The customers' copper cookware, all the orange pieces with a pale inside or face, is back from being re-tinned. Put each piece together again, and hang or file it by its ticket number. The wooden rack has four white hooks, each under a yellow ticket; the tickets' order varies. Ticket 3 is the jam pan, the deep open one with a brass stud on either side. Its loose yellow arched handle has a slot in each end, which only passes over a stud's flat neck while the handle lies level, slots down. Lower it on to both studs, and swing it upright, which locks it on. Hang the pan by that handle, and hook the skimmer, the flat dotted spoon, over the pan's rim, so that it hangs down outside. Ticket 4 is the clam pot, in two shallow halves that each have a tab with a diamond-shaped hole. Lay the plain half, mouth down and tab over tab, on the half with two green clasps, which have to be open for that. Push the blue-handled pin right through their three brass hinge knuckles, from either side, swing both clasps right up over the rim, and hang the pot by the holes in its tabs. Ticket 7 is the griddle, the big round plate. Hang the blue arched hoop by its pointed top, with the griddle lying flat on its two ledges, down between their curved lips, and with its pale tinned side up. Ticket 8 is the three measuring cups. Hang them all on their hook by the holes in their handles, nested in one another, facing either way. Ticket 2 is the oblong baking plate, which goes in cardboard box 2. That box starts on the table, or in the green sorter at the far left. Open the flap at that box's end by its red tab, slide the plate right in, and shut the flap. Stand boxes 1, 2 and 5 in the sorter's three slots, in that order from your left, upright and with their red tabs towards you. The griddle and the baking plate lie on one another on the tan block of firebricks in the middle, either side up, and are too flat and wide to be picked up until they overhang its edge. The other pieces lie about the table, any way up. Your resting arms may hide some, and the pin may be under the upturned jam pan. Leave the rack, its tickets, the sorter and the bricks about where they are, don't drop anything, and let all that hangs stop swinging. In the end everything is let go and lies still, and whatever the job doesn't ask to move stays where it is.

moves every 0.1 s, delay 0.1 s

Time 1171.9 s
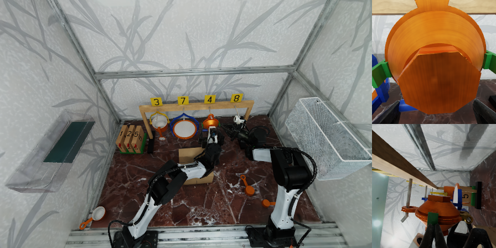C549 R543661387413484546485599507000 L530675386500500600600500500090

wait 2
R505500500 L498500500
R510500499 L494500501
R517498492 L492500500
R522496485 L490500500
R528498478 L489499495
R529495473 L490495490
R526491471 L490488483
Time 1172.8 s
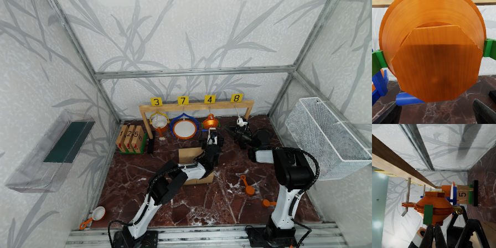C549 R550665383413486547486599503000 L530680385501503600600503499090

R523489472504499500500 L490479480503500497500
R519491476504499500500 L490471480504499495500
R512491482504499500500 L490469483505498494500
R507489487504499500500 L488474486504497494500
